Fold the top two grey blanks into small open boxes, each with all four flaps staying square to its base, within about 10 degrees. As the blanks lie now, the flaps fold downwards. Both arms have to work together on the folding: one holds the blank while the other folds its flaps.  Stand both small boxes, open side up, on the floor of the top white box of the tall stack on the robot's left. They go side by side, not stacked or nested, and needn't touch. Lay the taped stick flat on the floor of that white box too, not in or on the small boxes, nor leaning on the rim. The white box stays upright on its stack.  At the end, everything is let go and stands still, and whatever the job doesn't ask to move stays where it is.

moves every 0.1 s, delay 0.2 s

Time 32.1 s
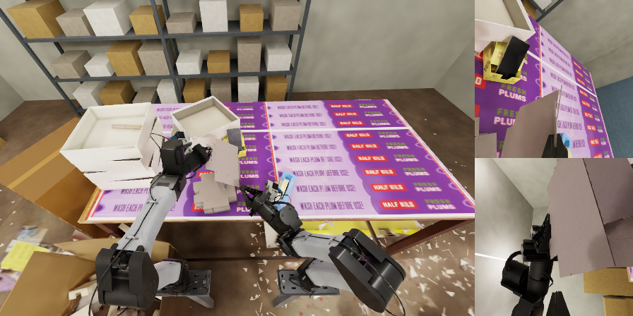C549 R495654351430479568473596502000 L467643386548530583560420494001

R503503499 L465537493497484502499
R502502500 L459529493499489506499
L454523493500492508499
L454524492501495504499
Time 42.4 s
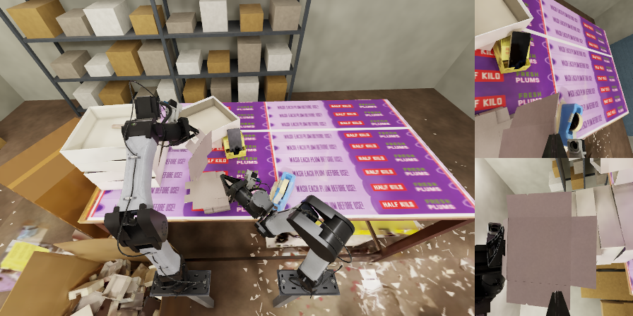C549 R476656366430481569475597501000 L457624393560554559575436484001

R490498501 L511489501503505501500
R490498500 L510491500502504501500
R491498500 L509493499502504501500
R494498500 L509493499502504501500
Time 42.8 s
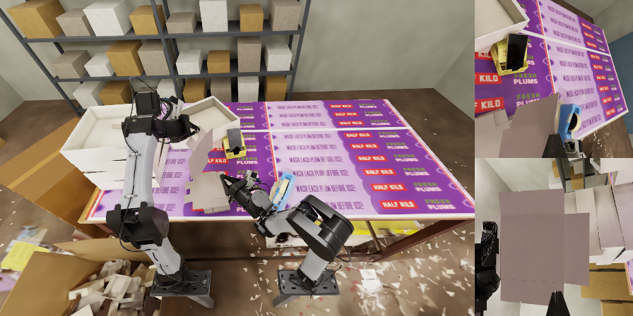C549 R475656366430481569475597501000 L458622393560554559575436482001

R497499501 L508493499502503501500
R498499500 L508494499503503500500
L506495499502503500500
L504497499
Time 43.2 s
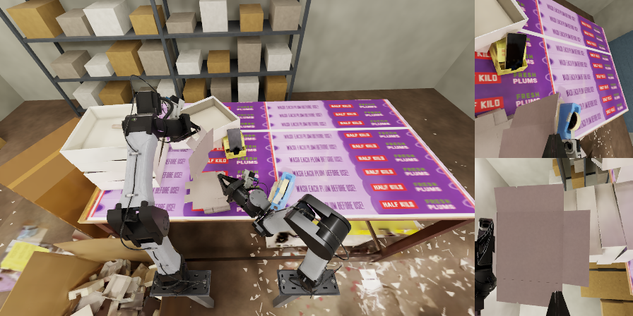C549 R473656366430480568475597502000 L459622393561554558575436481001

L503497499
L502498499
hold
hold
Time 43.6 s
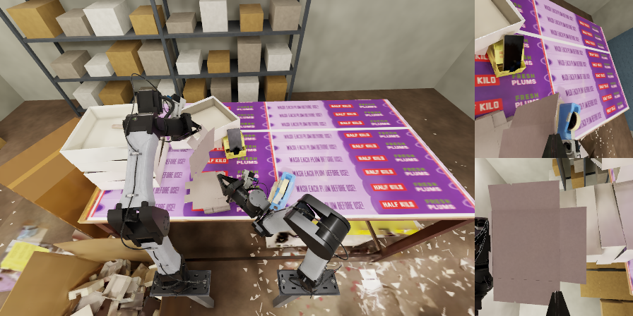C549 R473656366430481568475597502000 L460621393561554558575437479001

hold
hold
hold
hold
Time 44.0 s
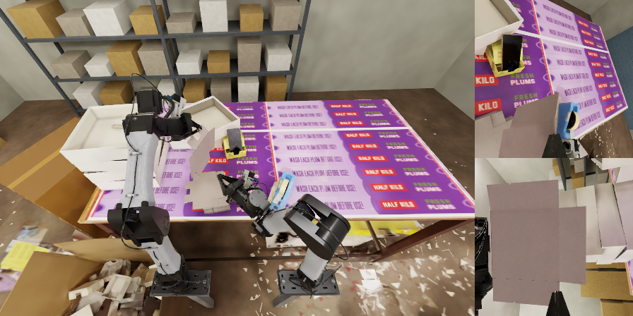C549 R473656366430480568475597502000 L460621393562554558575437479001

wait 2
R487499507 L498502501497499494500
R474500515 L496502501494499488500
R473501515 L497504501493499486500
R473504515 L494508502491497484500
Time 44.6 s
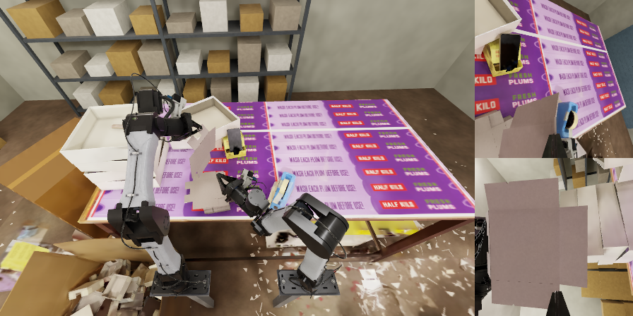C549 R471655368430479568474596503000 L461620393564552557573435478001

R474504515 L494511502489497483500
R474504515 L494509500488497483500
R483505510 L495505499491498487500
R493505506 L495506499490498484500
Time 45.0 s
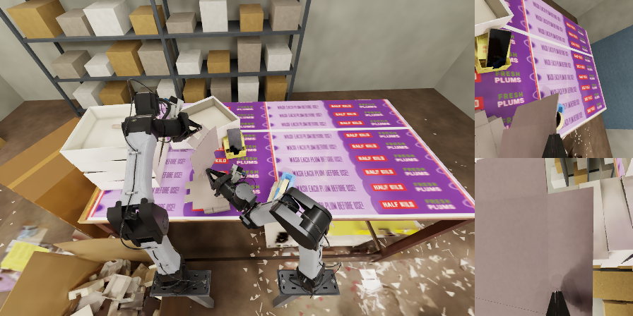C549 R460655373429478567473596503000 L460621394570546555563424483001

R499505503 L494509500488497480500
R500505502 L493512499485496476500
R500505502 L494508495484496474500
R499505501 L496503490484497472500
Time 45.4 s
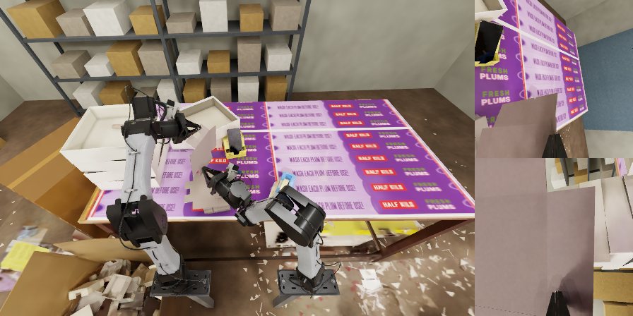C549 R458655374430478568473596503000 L459623396576538553551415489001

R500504501 L498499486484497472500
R500502501 L499498484483497472500
R500502500 L499500484481497471500
L498504484479497471500
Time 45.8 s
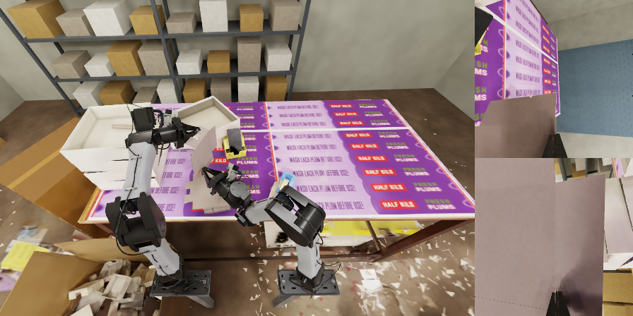C549 R457656375430480568474597502000 L458626398582524553529404498001

L498507485475497470500
L498509486473496470500
L498510487472496469500
L497508489476496477500
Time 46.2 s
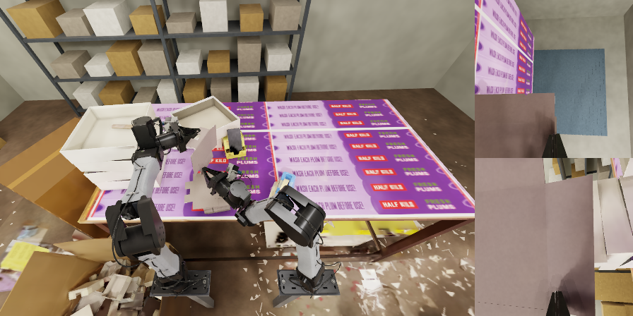C549 R457656375430480568474597502000 L458626397585506553505400504001

L496506492478497484500
L496500494487497491500
L496497494494497495500
L496497494497497497500
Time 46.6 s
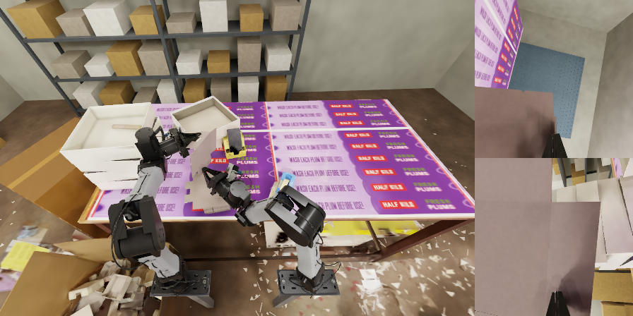C549 R457656375430480568474597502000 L459629395585499553485404523001

L496497494498497498500
L496497496500497499500
L496498499
L497501500
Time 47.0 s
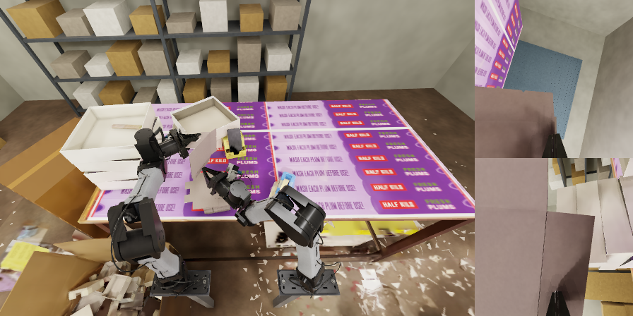C549 R457656375430480568474597502000 L459629394584499554482405526001

L498501502
hold
hold
hold
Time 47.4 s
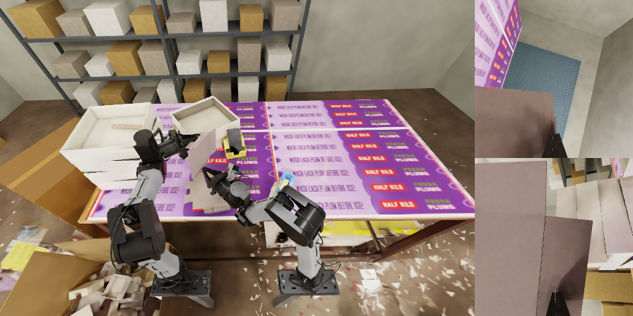C549 R457656375430480568474597502000 L458628393584498555481405526001

hold
hold
R489506504
R478512507498501500500
R476501508
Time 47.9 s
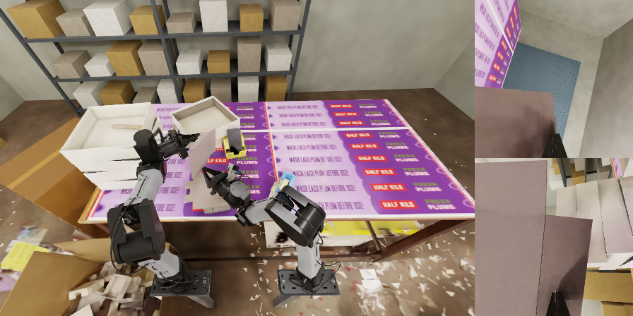C549 R457656375430480568475597502000 L458628394583498555481405526001

R482484507
R492473507502500503500
R498472505503500504500
R501472503503500504500
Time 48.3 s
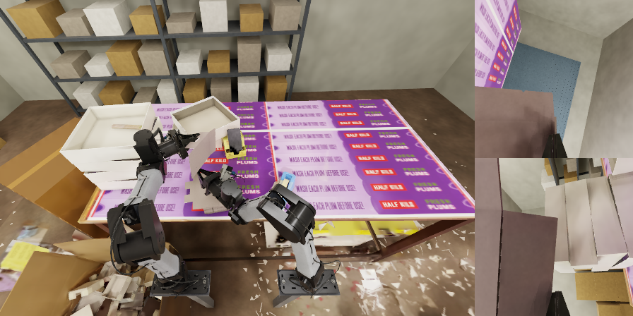C549 R450660377429485569478597499000 L458628394583498555481405526001

R503470503503500504500
R504466502503500504500
R505461501504500505500
R504461500504500506500
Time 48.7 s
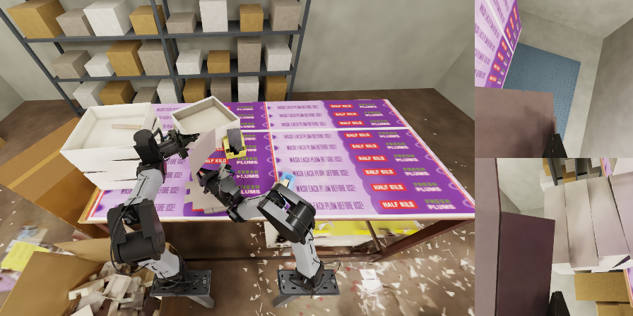C549 R449659378429487569479598497000 L458628394583498555481405526001

R504464500504500506500
R501484498504500505500
R499500496504500505500
R497514497503500504500
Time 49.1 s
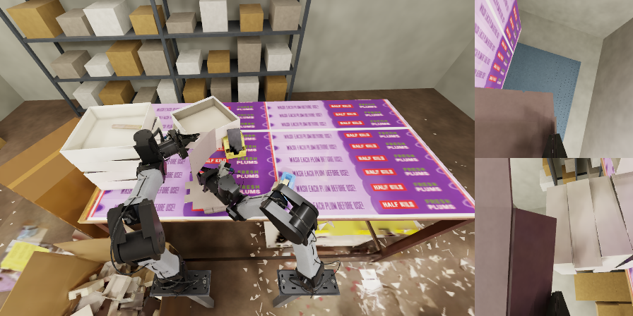C549 R449657378429486569479598498000 L458628394583498555481405526001

R509524491
R524518483
R534503478
R534477471500499500500
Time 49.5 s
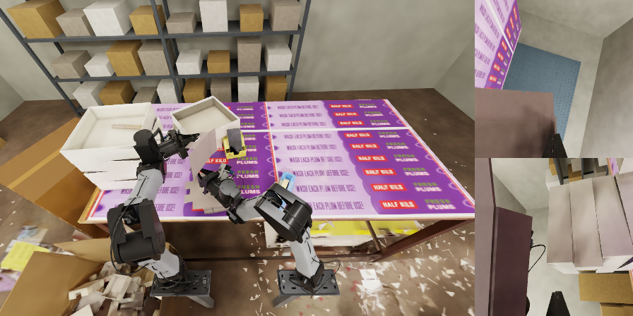C549 R450661377430483569476597500000 L458628394583498555481405526001

R531455464499498500500
R517439461497497498500
R503432460496496498500
R482437471495496496500
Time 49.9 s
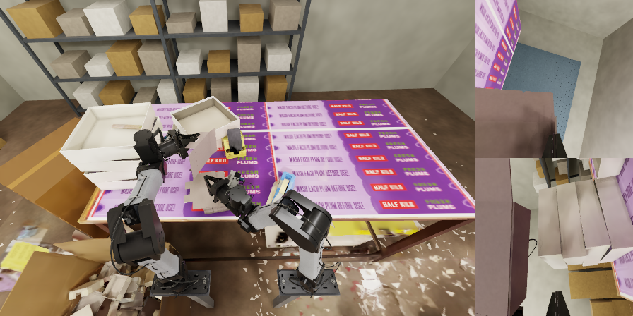C549 R460661368428493569484598493000 L458628394583498555481405526001

R468437486494498497500
R467450503
R472463512501501506500
R482486521500501505500
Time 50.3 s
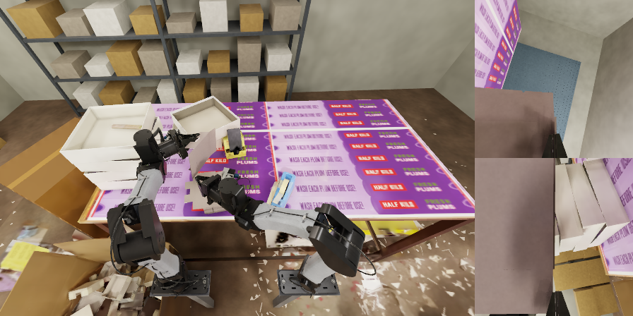C549 R452647359425509565497599483000 L458628394583498555481405526001

R488501523
R496496518499500503500
R502489516500501504500
R505488513500500504500
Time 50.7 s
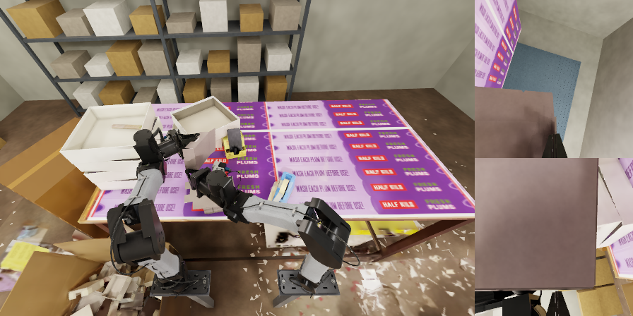C549 R445644364425508566497599484000 L458628394583498555481405525001

R505489513500500504500
R505490514500500504500
R505491514500500504500
R504491511500500504500
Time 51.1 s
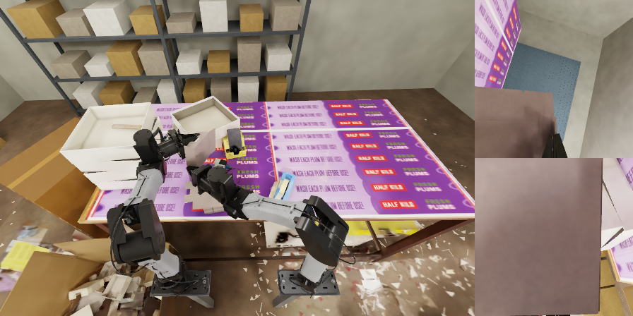C549 R446644367425508566496599483000 L458628394583498555481405525001

R504490510501501504500
R499488496501501504500 L501501498
R493485482500502504500 L501501498
R495485484500502504500 L501501498
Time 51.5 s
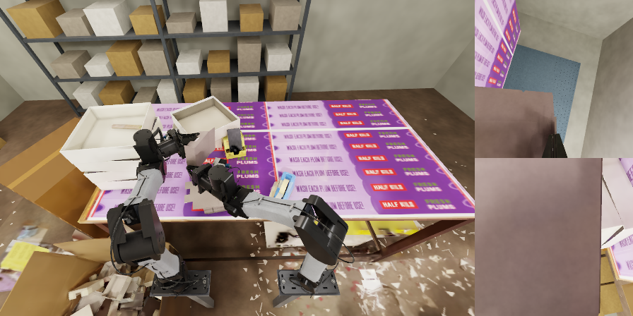C549 R446644367424508564496599483000 L457628394583498556481405524001

R511486484501497504500
R533486490501494505500
R542486487501490506500
R543484498502485507500
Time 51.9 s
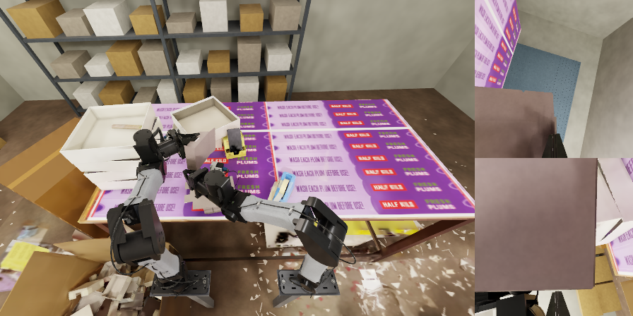C549 R445645362423509564497598483000 L458628394583498556481405525001

R539489505503481507500
R529495505502482505500
R519499508501480504500
R513497513502478505500
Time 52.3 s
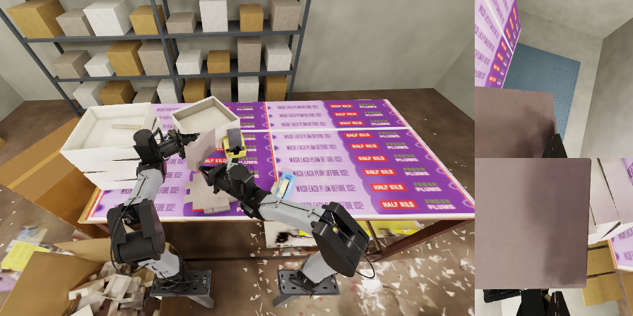C549 R459644366418504557494598484000 L458628394583498555481405525001

R513500522502479504500
R510503526501479503500
R510496525502478504500
R511492524502479505500
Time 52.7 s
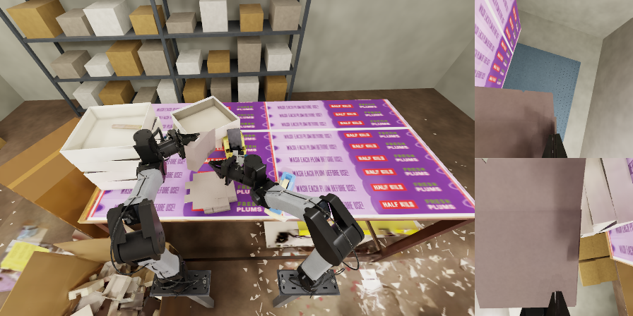C549 R465647375410502544494598483000 L458628394583498555481405525001

R512494525502478505500
R511496523502479504500
R510497520501481503500
R508496512500484502500
